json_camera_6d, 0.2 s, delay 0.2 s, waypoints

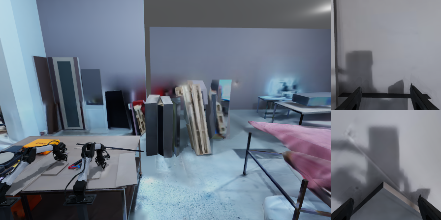R -711 628 1690, 2 97 26, 79 14 -59, 91. L -1196 591 1782, 0 79 62, 100 1 -2, 69. Camera 1041, 0 -97 -24
{"right": {"position": [-0.711, 0.628, 1.690], "rotation": [0.611, -0.214, 0.762, 0.791, 0.145, -0.594], "gripper": 0.091}, "left": {"position": [-1.196, 0.591, 1.782], "rotation": [0.020, -0.618, 0.786, 1.000, 0.011, -0.017], "gripper": 0.069}}

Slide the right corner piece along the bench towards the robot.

{"right": {"position": [-0.713, 0.631, 1.686], "rotation": [0.613, -0.219, 0.759, 0.790, 0.141, -0.597], "gripper": 0.091}, "left": {"position": [-1.195, 0.592, 1.782], "rotation": [0.030, -0.618, 0.786, 0.999, 0.027, -0.017], "gripper": 0.070}}
